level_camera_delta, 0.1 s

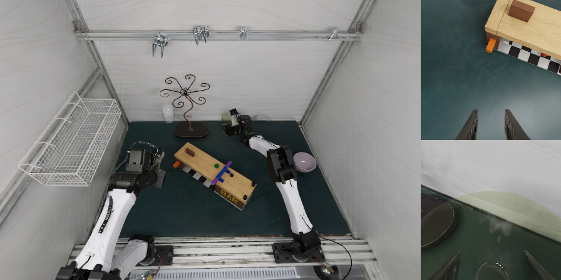R 116 811 812, -48 40 78, 86 3 51, 71. L -205 695 392, 15 82 55, 97 -1 -25, 30. Camera 887, 1 76 65, 100 -1 0

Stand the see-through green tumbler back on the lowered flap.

R500457502508500503495 L500500500500500500501
